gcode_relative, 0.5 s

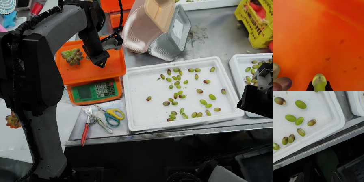R 207 -352 191, 15 -5 -99, -35 -94 -1, 34. L 430 136 130, -1 0 -100, -82 -57 1, 15. Camera 50 -29 654, 43 3 -90, -1 -100 -4

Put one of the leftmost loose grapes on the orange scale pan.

T2 G91 G1 X0.1 Y0.6 Z0.0 A0.0 B0.0 C0.0 S14.1
